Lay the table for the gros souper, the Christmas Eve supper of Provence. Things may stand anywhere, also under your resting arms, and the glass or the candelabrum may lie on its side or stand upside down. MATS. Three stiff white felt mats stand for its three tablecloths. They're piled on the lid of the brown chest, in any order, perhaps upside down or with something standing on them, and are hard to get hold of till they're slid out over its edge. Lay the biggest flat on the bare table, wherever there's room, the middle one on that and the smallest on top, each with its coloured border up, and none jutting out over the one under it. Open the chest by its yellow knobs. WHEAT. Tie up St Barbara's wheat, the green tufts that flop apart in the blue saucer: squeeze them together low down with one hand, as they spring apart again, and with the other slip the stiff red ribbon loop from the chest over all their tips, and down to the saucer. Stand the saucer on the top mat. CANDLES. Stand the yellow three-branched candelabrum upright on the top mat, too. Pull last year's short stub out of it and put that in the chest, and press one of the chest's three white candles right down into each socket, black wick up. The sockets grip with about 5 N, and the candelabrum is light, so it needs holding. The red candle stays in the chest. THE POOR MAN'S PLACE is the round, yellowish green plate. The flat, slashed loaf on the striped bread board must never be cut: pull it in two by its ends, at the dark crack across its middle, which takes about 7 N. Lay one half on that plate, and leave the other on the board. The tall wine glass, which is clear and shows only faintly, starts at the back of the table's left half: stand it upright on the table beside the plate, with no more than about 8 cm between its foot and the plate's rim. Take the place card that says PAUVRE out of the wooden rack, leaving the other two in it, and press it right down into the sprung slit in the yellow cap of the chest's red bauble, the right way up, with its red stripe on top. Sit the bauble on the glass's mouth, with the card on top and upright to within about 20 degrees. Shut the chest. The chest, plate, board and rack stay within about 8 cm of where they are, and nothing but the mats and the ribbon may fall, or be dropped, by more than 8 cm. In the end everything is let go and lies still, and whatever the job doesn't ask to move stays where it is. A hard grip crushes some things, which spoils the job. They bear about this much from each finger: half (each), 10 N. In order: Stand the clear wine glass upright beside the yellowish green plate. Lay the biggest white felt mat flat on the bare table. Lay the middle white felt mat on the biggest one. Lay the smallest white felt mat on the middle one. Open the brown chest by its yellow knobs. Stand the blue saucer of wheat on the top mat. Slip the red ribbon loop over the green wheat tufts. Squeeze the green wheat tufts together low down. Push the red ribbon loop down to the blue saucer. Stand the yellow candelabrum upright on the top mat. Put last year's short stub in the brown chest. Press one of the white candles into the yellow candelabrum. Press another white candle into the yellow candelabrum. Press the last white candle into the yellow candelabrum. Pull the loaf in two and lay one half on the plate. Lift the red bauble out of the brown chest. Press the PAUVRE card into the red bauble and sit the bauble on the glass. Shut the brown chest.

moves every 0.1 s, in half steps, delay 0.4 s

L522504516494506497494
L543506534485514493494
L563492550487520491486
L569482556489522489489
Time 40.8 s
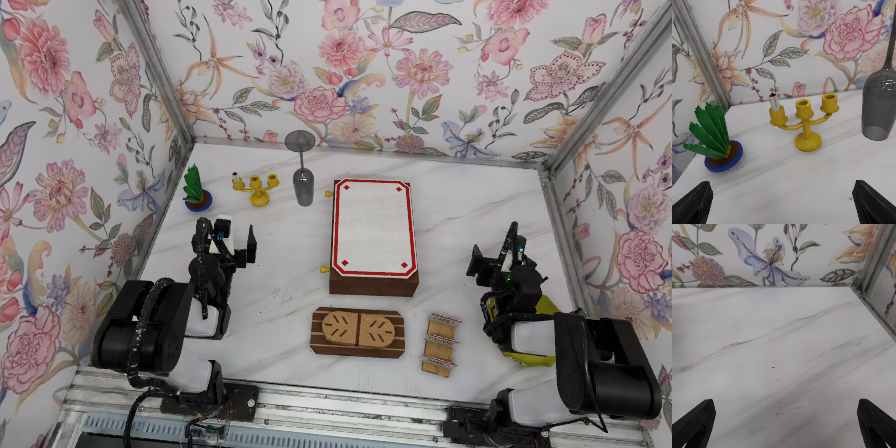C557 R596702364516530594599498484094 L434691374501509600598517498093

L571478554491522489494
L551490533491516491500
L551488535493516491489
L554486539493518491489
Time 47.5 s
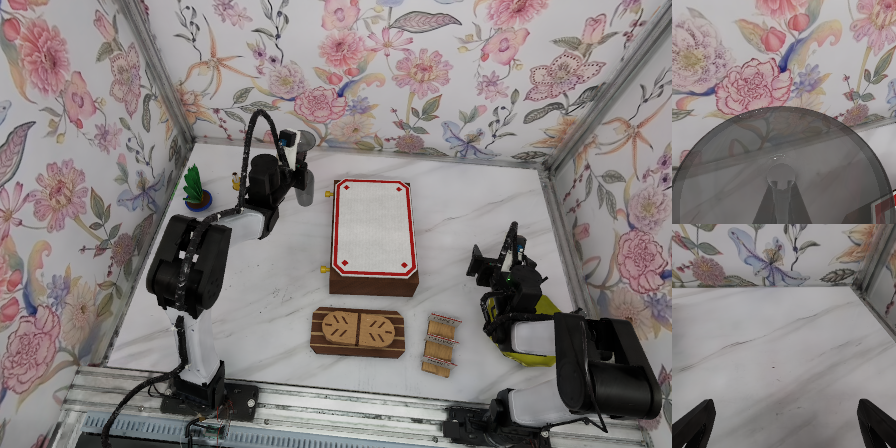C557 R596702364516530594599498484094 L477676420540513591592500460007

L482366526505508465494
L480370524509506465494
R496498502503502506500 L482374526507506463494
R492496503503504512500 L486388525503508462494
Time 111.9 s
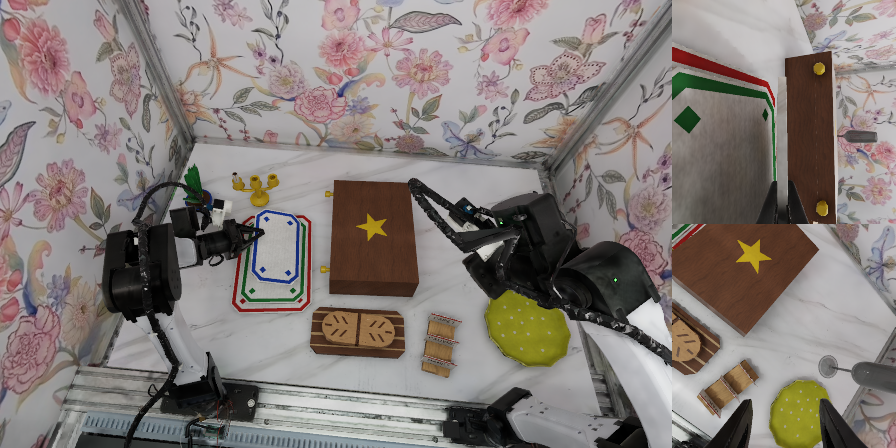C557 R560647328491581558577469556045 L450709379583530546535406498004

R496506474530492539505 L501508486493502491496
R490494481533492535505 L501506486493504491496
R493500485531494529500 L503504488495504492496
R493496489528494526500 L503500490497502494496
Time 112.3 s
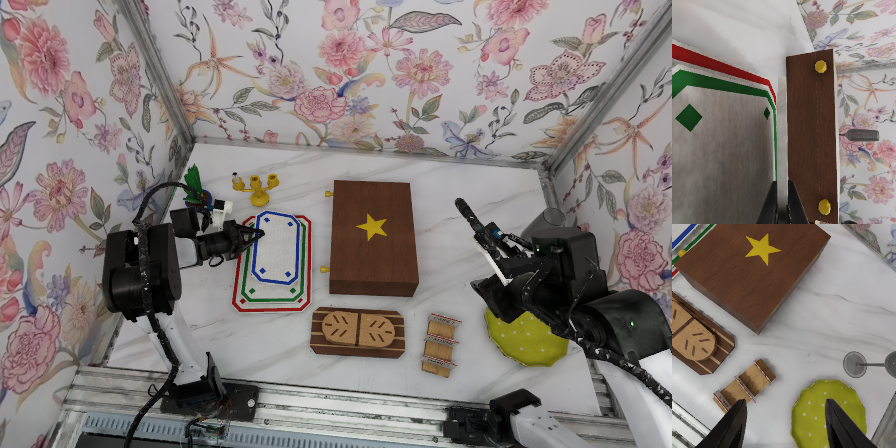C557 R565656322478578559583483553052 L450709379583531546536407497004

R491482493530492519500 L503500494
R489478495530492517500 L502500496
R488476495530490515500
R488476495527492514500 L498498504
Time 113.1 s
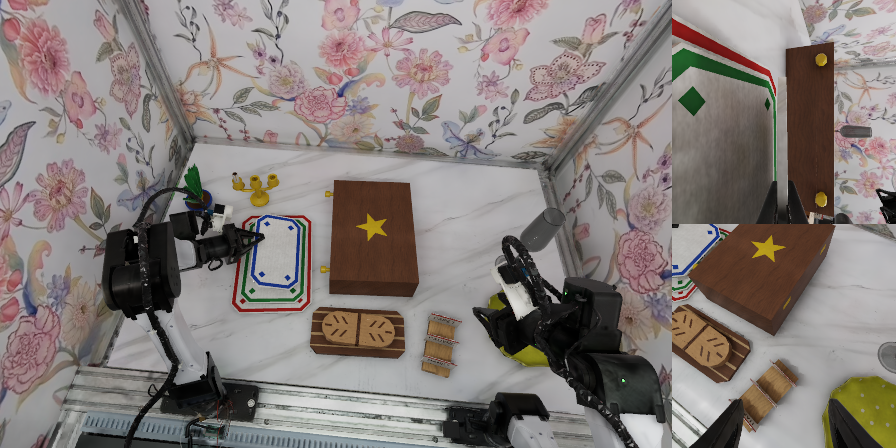C557 R568668315466568565588500547056 L450710377585528544532405500004

R488472497527490506500
R488470499526490504500
R490468503524492502500
R488466501524492502500
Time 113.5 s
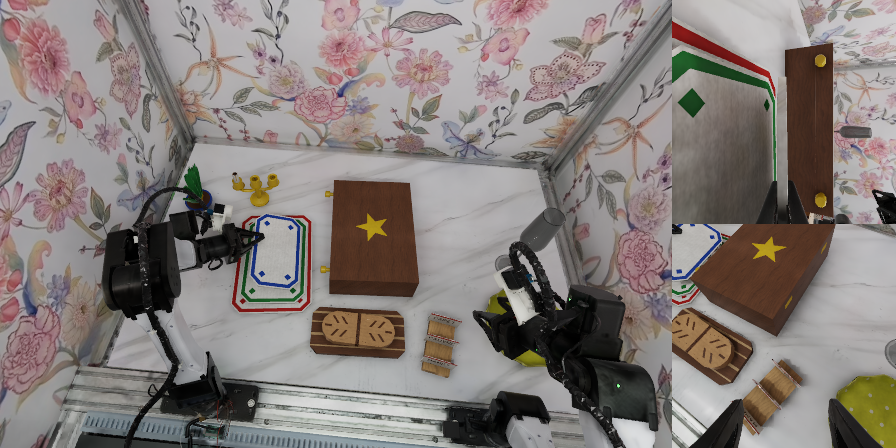C557 R569670314464566565589503546056 L450710377585528544531405499004

R490466503524492500500
R490466503524492500500
R490466503524492500500
R492470503520494500500
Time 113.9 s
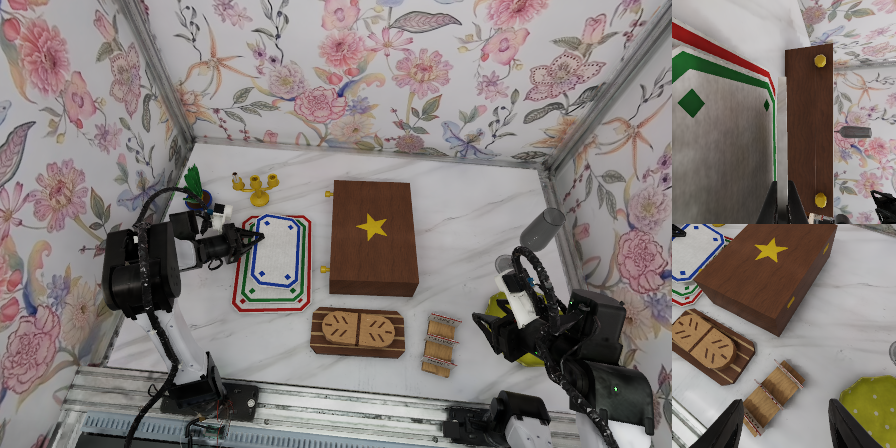C557 R568671314462565566588504547056 L450710377585528544531405499004

R496480502514496501500
R498490502506498499500
R500496502
hold
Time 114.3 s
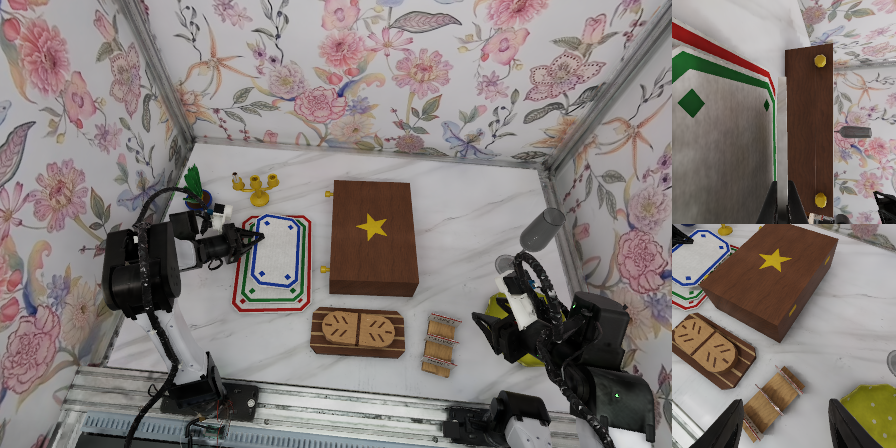C557 R567668314460561569587502549056 L450710377585528544531405499004

hold
hold
L500506502
L498514502502500502496
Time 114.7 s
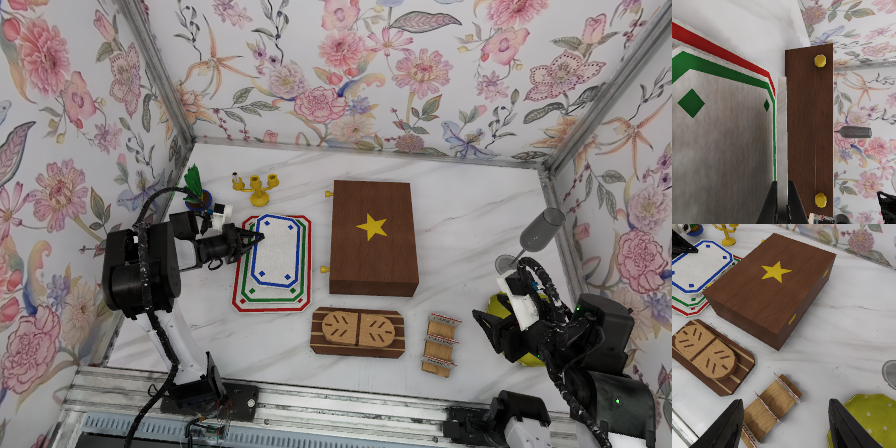C557 R567666314459557571587499550056 L450710377585528544531405499004

L498524500
L498532498498500502496
L495530494497500508514
L495526492497500514505
L493522495498500522514
L491522495499500528508
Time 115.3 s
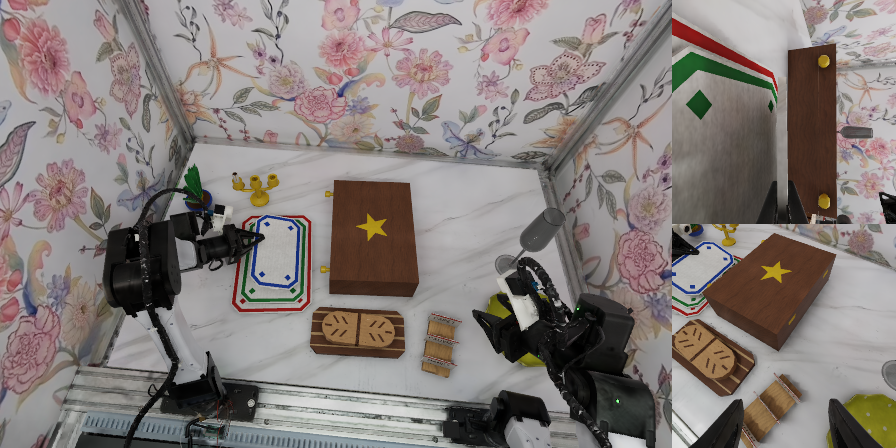C557 R567666314459557571587499550056 L450712377585528544531405499004

L492518497499500532515
L493510495501500534508
L491502493503502532500
L489500489503504530500
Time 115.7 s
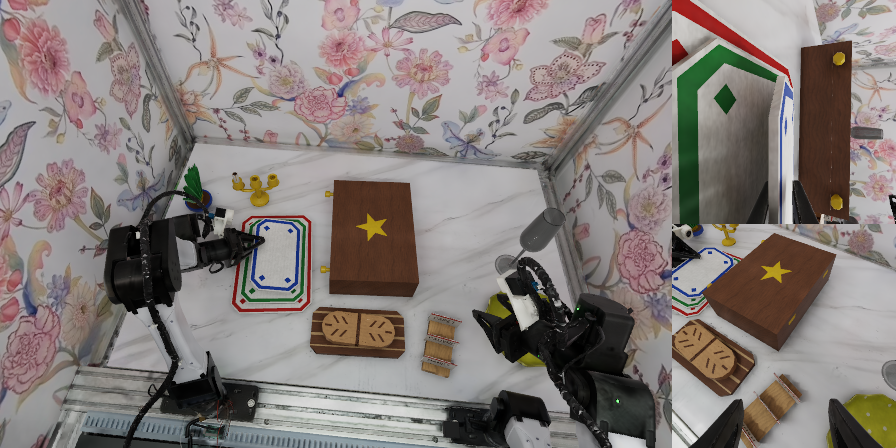C557 R567666314459557571587499550056 L449716377584533544536407502016

L480498484502506522500
L470494477501508516500
L460492476501506510500
L452490476501502508500
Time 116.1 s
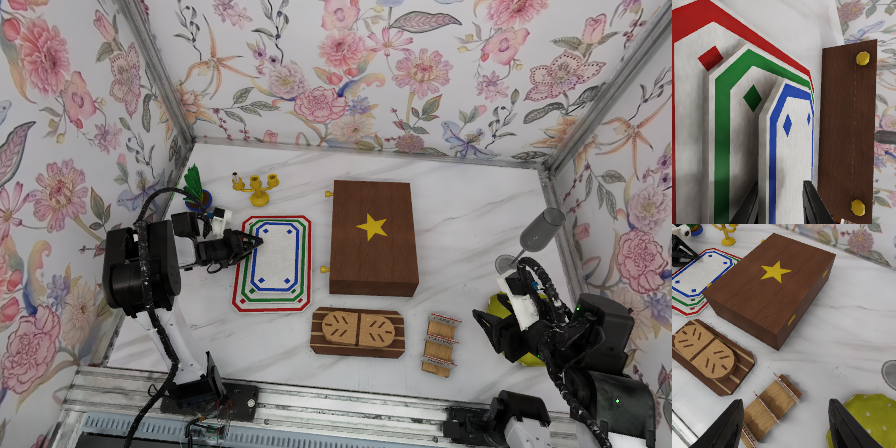C557 R567666314460557571587499550056 L447718377579543545546411503027

L466488479
L482488482500504504500
L499476484500506502500
L505464486502506502500
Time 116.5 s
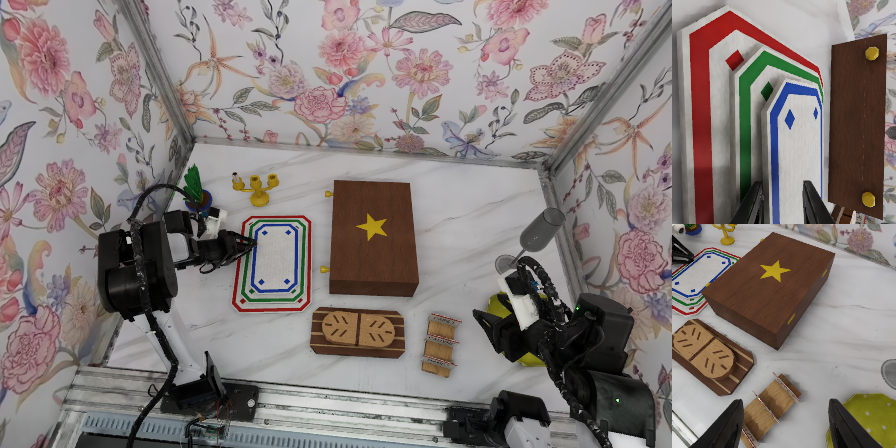C557 R567667314460558571587499550056 L443718375576548543553415501027

L515454487511512505500
L521446488519518508500
L535456485525528512500
L546466478529536513500
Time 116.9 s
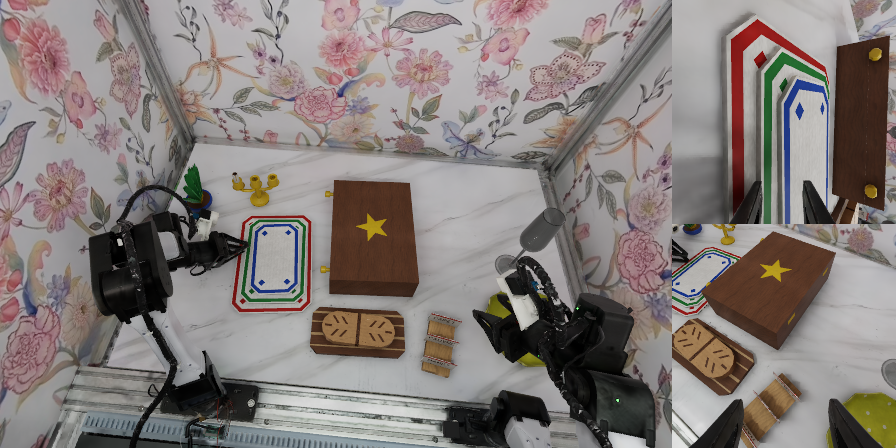C557 R567667314460558571587499550056 L438718374575550543554416502027

L558474471532544515500
L561476468534546517500
L559474468536546517505
L560474470538546517505
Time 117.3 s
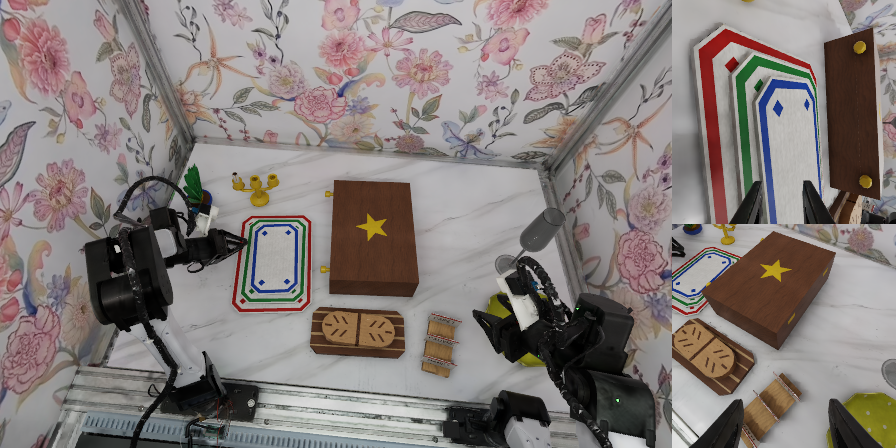C557 R567667314460558571587499550056 L439713373576549542558419492027

L558476471536546517500
L555478469536546517500
L553478469536546519500
L553480469536546519500
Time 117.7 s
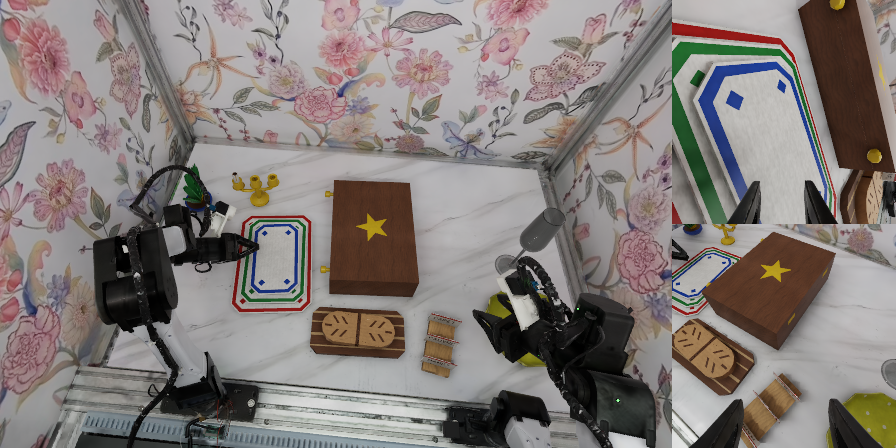C557 R567667314460558571587499550056 L447711369580550533560426468030

L551482469536544521500
L549484469536544521500
L549484467534544521505
L547484470534544521505
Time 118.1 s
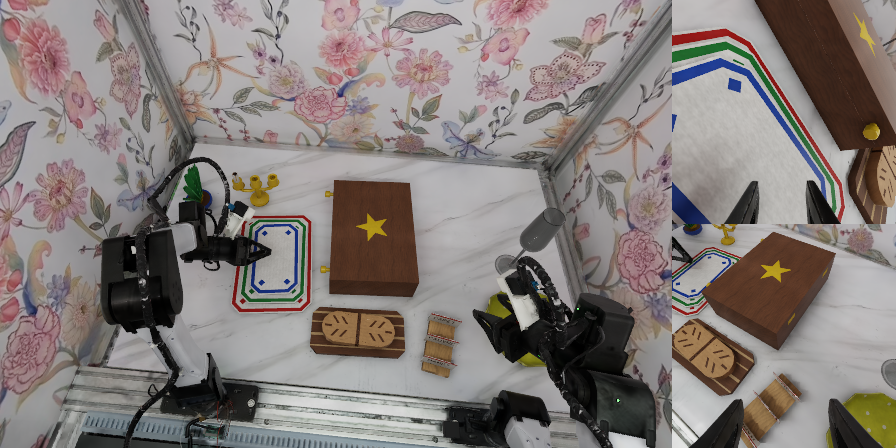C557 R567667314460558571587499550056 L455710366582551525556436447031

L547484470534544521500
L547484470534544521500
L545486468536544521500
L545486468536544521500
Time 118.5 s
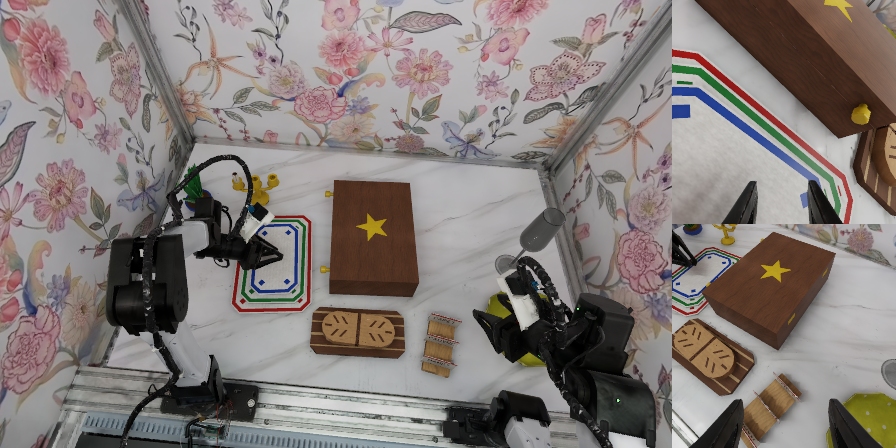C557 R567667314460558571587499550056 L464708363582555515545453424034

L543486468536542521500
L543486470536542521500
L544484472534540521505
L544482474532540519505
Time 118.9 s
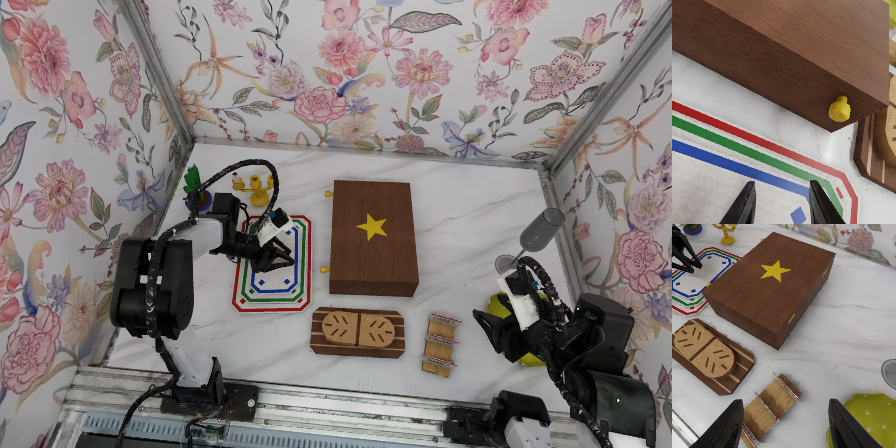C557 R567667314460558571587499550056 L472707359580560507530470409035

L542488476528534516500
L538494476523530514500
L534506481517520510500
L529510489513512509500
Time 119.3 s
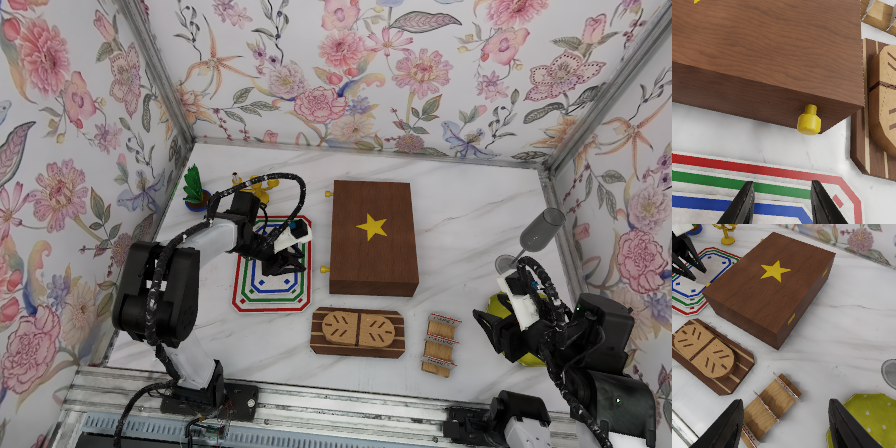C557 R567667314460558571587499550056 L480706355576565501512487402038

L522510494511506505500
L516514495505504506500
L513520491
L513524487
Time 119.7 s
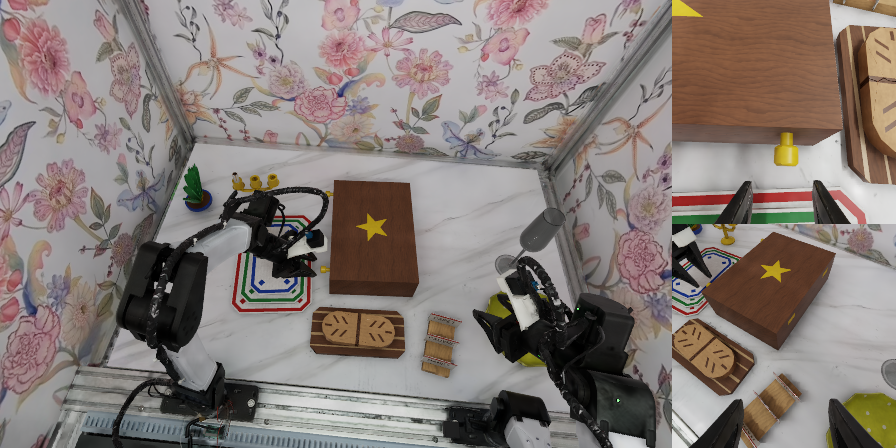C557 R567667314460558571587499550056 L486706353572569497499497400040

L515528487496500504500
L509526485494500505500
L509526485494500505500
L509526485494500505500
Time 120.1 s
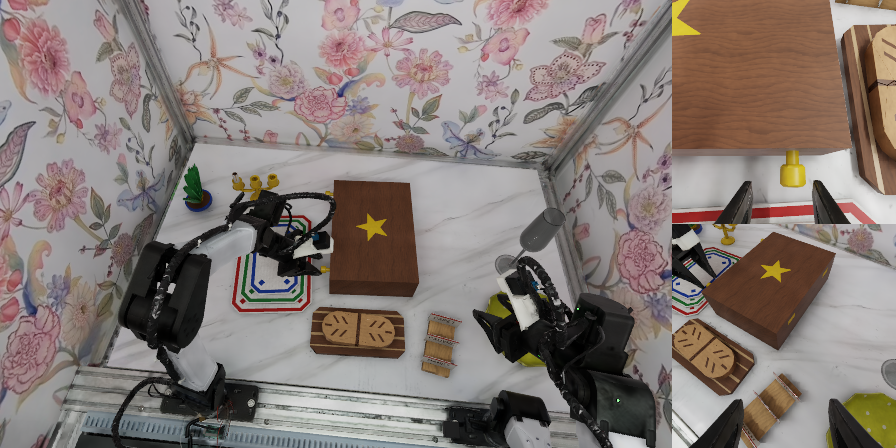C557 R567667314460558571587499550056 L489706354572569499496502400040

L508524483494500505500
L507522483495500507500
L503520486495500507500
L501518486495500507500
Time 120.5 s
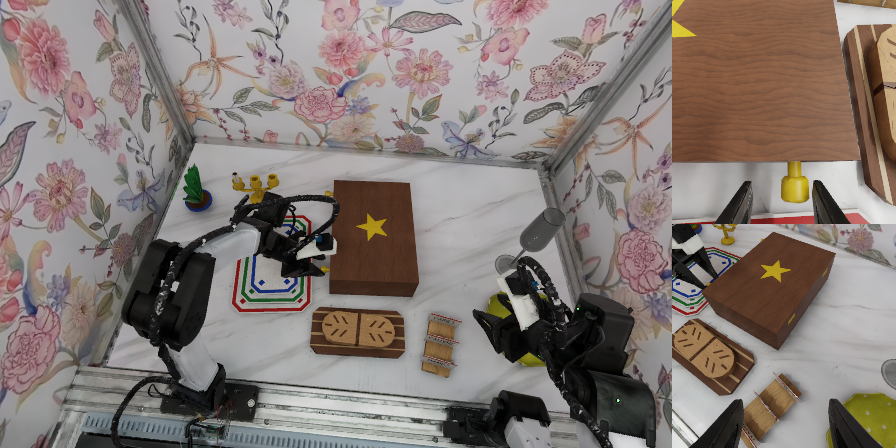C557 R567667314460558571587499550056 L491708354572569499496503400040

L499518484494500505500
L501516484494500505500
L501516484494500505500
L499514486494500505500
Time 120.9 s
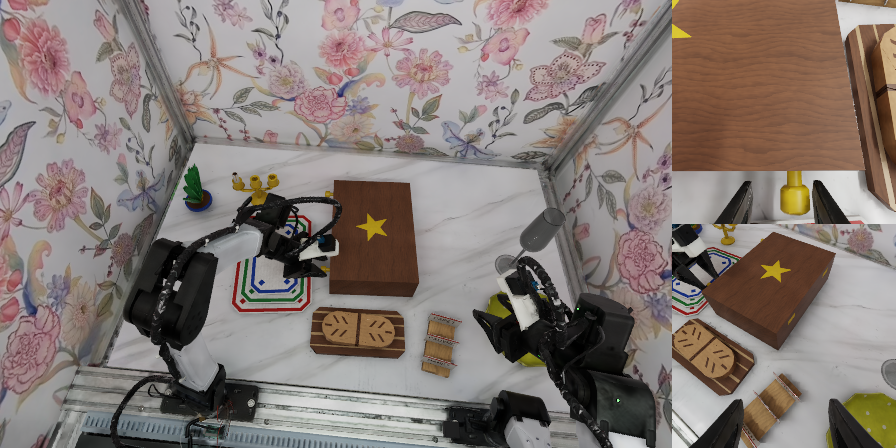C557 R567667314460558571587499550056 L492709354572569499496503400040

L499510490
L497506494
L500504496
hold
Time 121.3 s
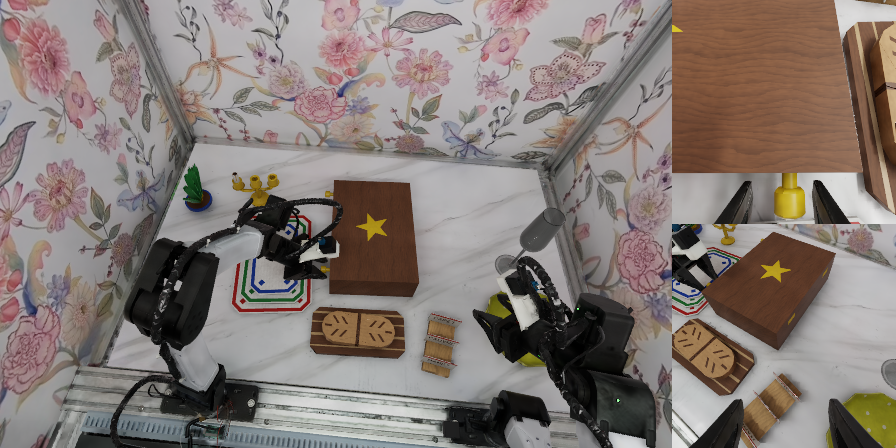C557 R567667314460558571587499550056 L492710353572570499496502400040

hold
hold
hold
L500498498498500500495
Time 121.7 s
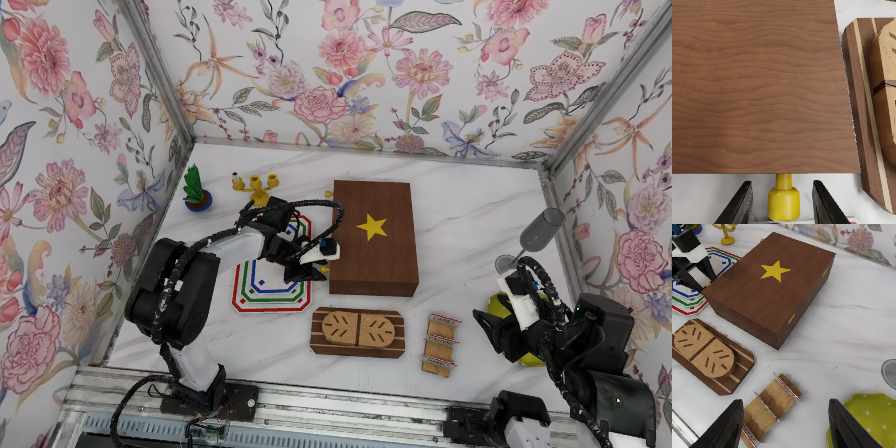C557 R567667314460558571587499550056 L492711352571571498496501400040

L500498498498500500495
L500498498500500500494
L500498500500500500494
L500498502500500500494
L500498502500500500494
L500498502502500500494
L500498502502500500494
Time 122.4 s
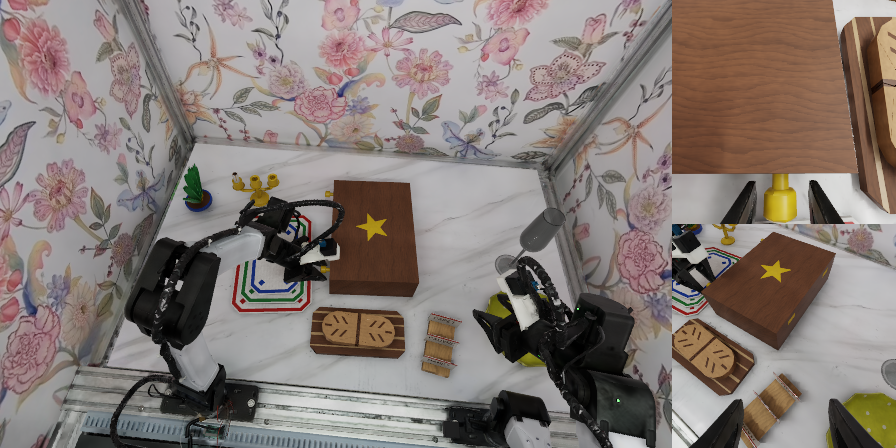C557 R567667314460558571587499550056 L492711352570571497496500400034

L500498504502500500494
L500498504502500500494
L500498504502500500494
L500498502502500500494
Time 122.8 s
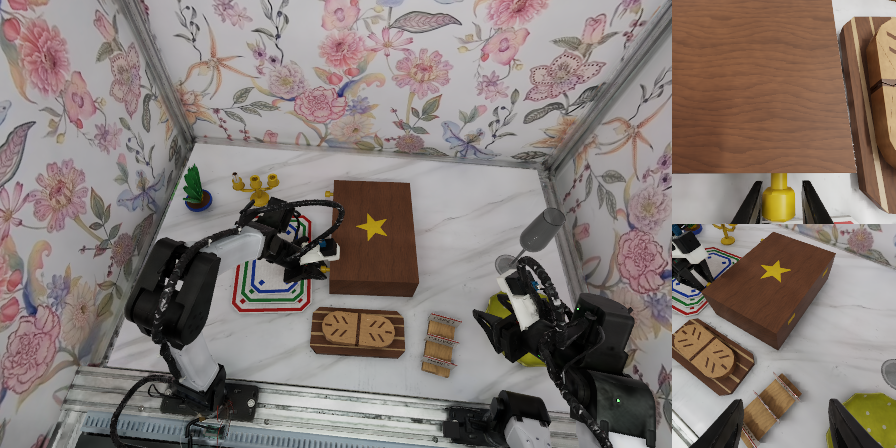C557 R567667314460558571587499550056 L492711351570571497496500400025

L500498500500500500494
L500498500500500500494
L500498500500500500495
L500498500500500500507
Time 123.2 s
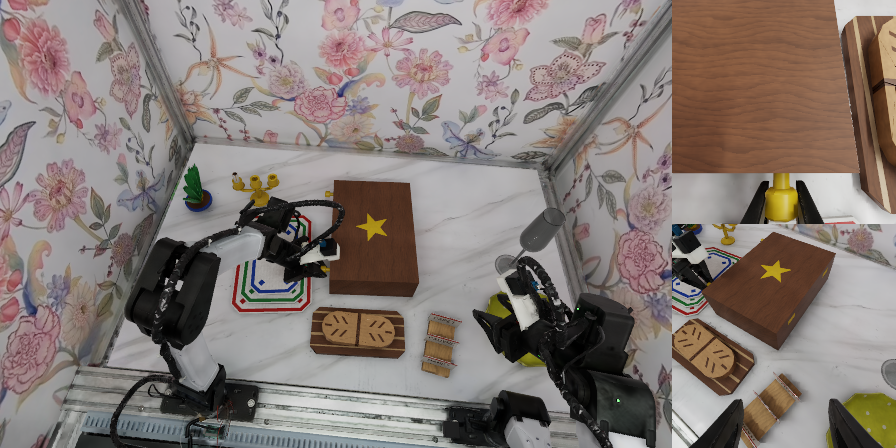C557 R567667314460558571587499550056 L492711352570571498497500400017

hold
hold
L501488494498500498500
L501478490494500497500
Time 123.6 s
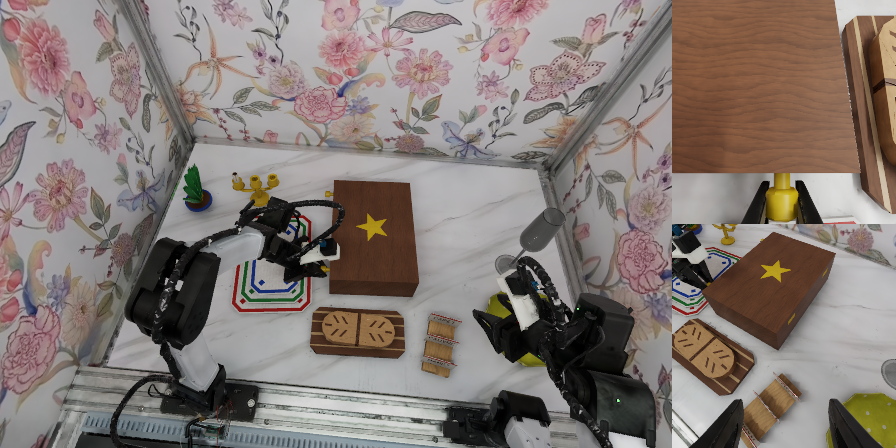C557 R567667314460558571587499550056 L492711352570571498497500400017

L503450488493500495500
L507422489493500491500
L515394489493500487500
L523372490494498482500
L533366491496498478500
L541364492496498476500
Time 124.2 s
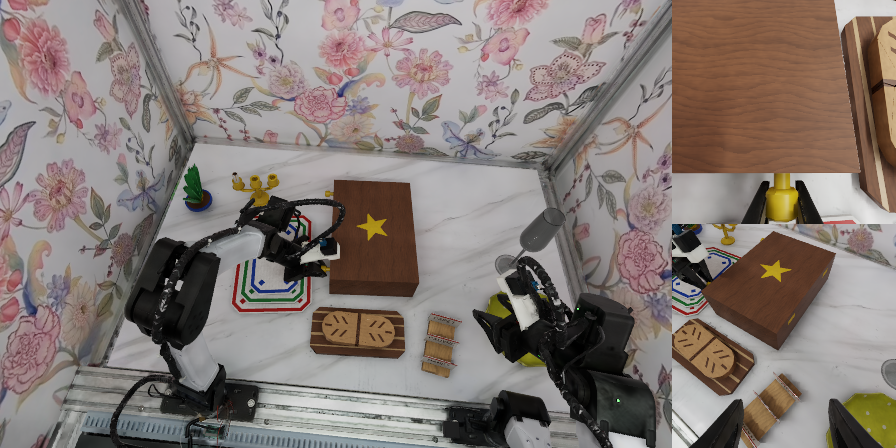C557 R567667314460558571587499550056 L492711352570572497496500400017

L552364493498498474500
L562362496499498472500
L574362497501498470500
L584362500503500468500
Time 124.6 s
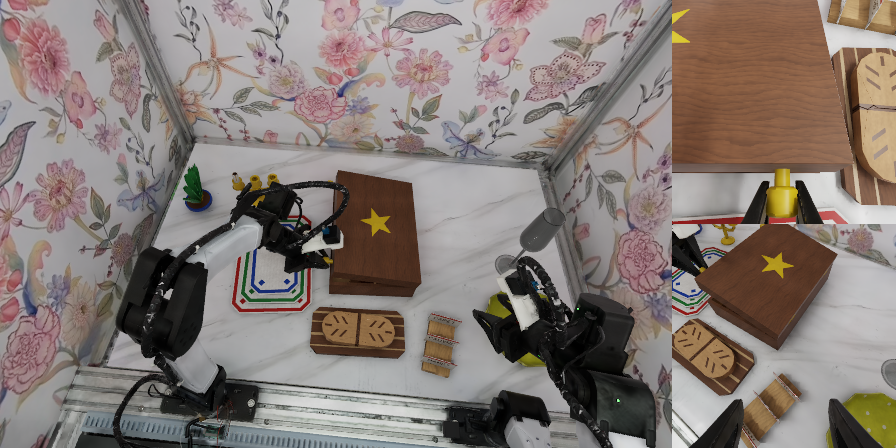C557 R567667314460558571587499550056 L494698352570571497497498400017

L593366502505500467500
L597370503507500467500
L603380505509502467500
L607390504509504469500
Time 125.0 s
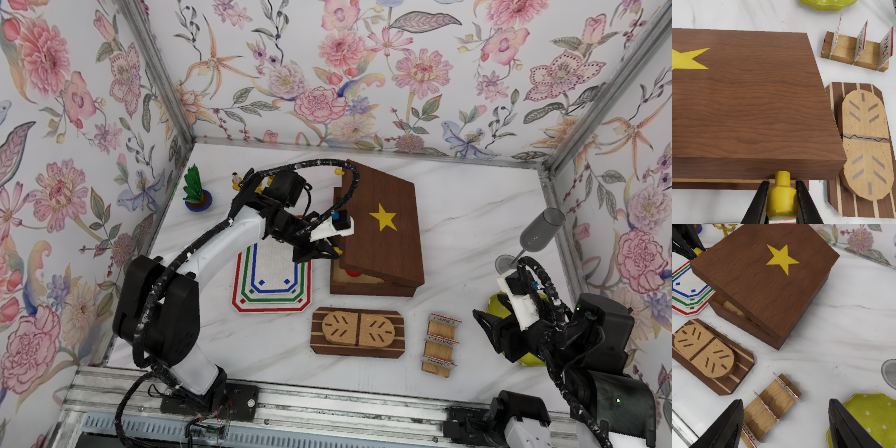C557 R567667314460558571587499550056 L499686351572569496499496400017

L607404506507504469500
L607416506505502471500
L585434506506502475500
L587442506504502476500
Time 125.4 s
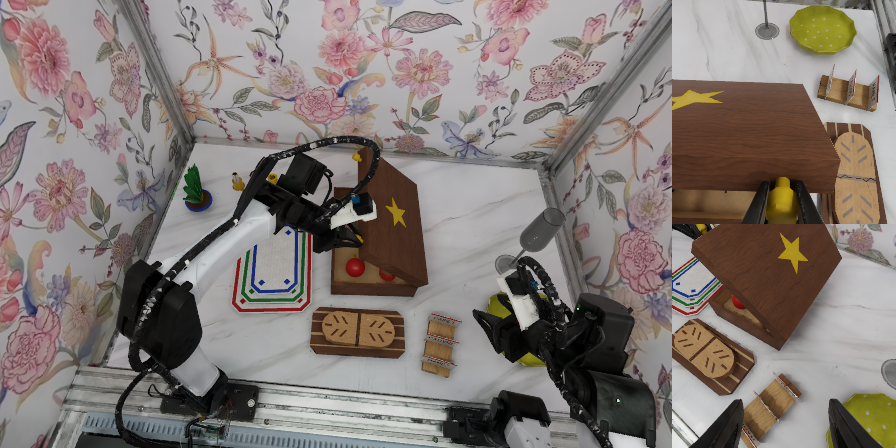C557 R567667314460558571587499550056 L512670351577563498500497400017

L591444506504502476500
L583450506506502477500
L589454506506502477500
L595460503506504479500
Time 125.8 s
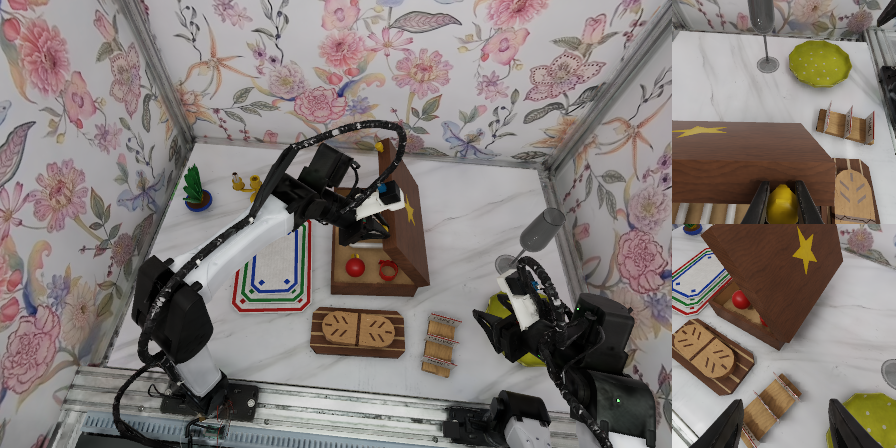C557 R567667314460558571587499550056 L525662351582558499500498400017

L583464504504504482500
L589472502504504482500
L588478498502504482500
L578482499503502484500
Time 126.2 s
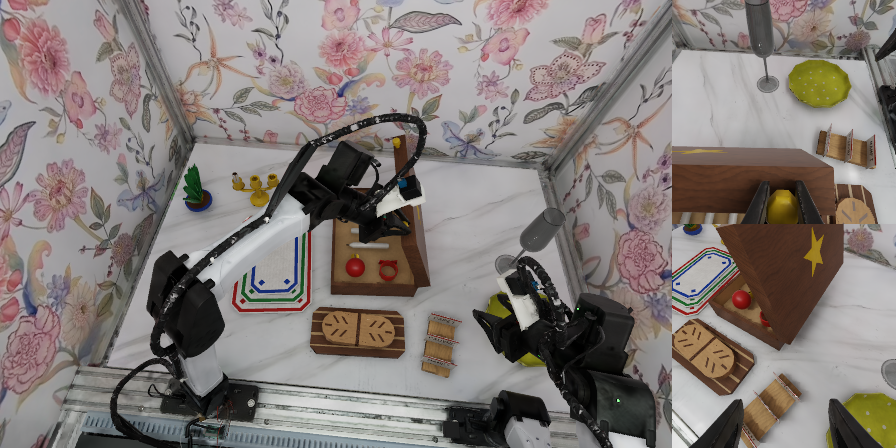C557 R567667314460558571587499550056 L535658351584553499499499400017

L576486499503502484500
L568490500503502486500
L568492500503502486500
L562494498503502488500
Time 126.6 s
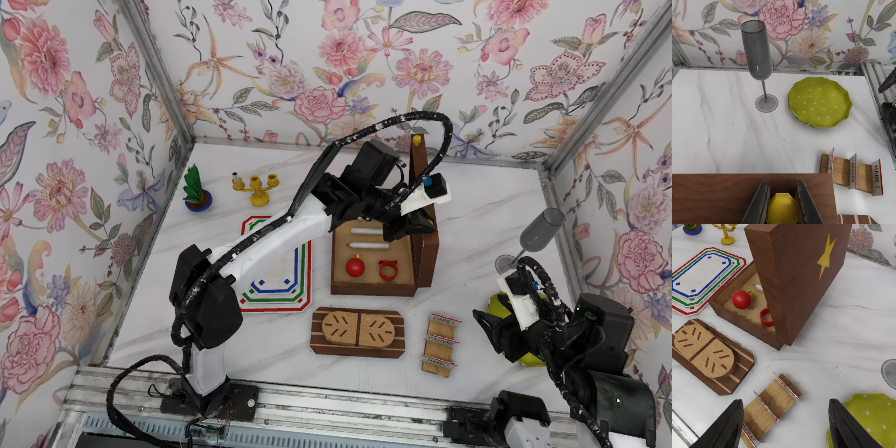C557 R567667314460558571587499550056 L545656350587550498497500400017

L546494500503502490500
L540494498503502490500
L538494499503502492500
L540494498503502492500
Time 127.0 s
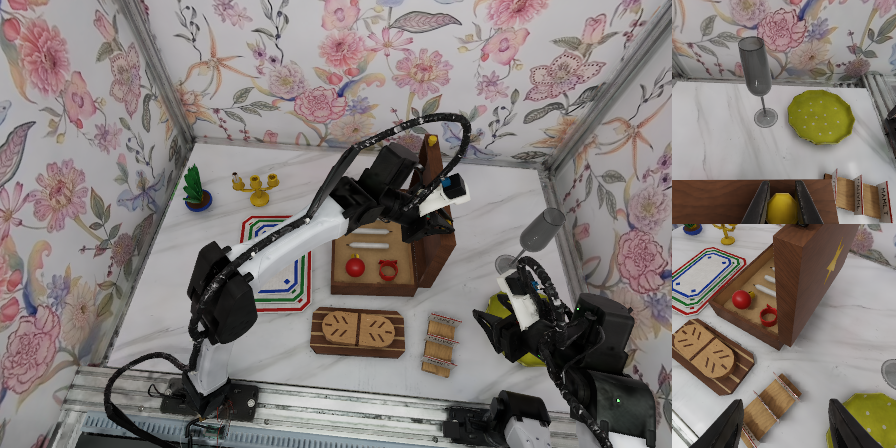C557 R567667314460558571587499550056 L554655350588547497497500400017

L540494498503502492500
L536494499503502492500
L534494499503502492500
L532494499503502492500
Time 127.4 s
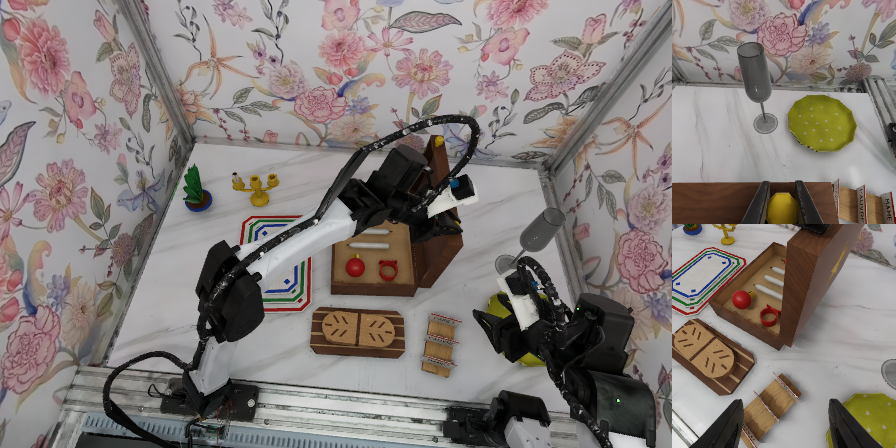C557 R567667314460558571587499550056 L559656350589545497497500400017

L528494499503502492500
L524492500503502492500
L522492500503502492500
L522492498503502492500
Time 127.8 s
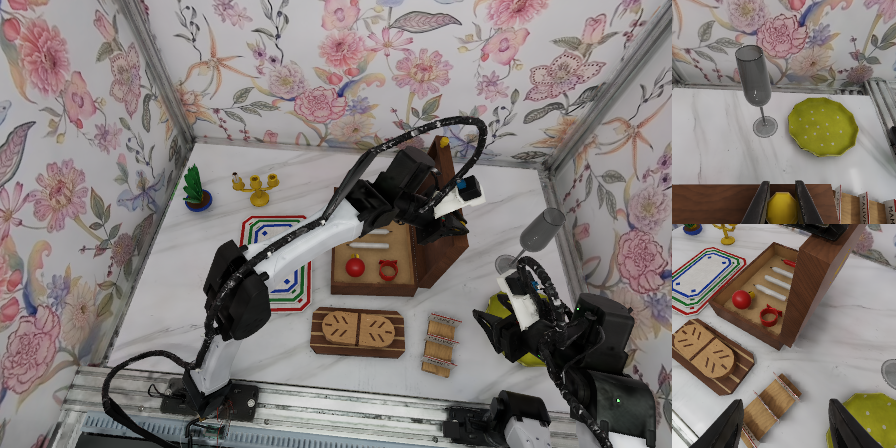C557 R567667314460558571587499550056 L561656350589545498497500400017

L520492500503502492500
L520492500503502492500
L518492498501502492500
L512490499501502494500
L506490499
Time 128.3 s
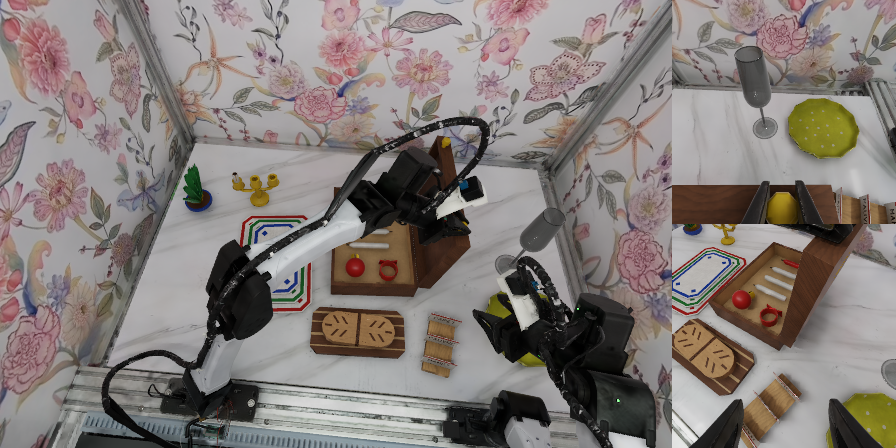C557 R567667314460558571587499550056 L563657350589545498497500400017

L502490500
L502490500
L502490500
L500490500
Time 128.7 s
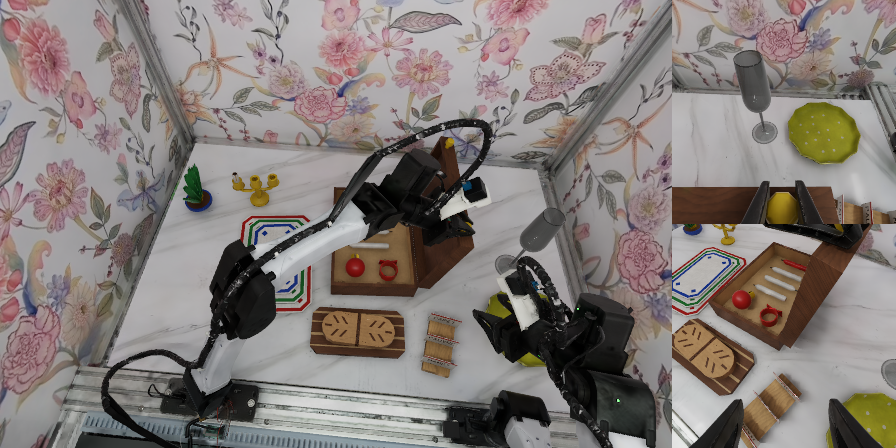C557 R567667314460558571587499550056 L565657350590544497497500400017

L500490500
L500490500
L500490500
L500490500
L500490500
L500490500
L500490500
L500490500
L500490500
L500490500
L500490500
L500490500
L500490500
L500490500502500498519
L500490498502500498519
L496502502502498502512
L490526505497494510500
L488532505495492512500
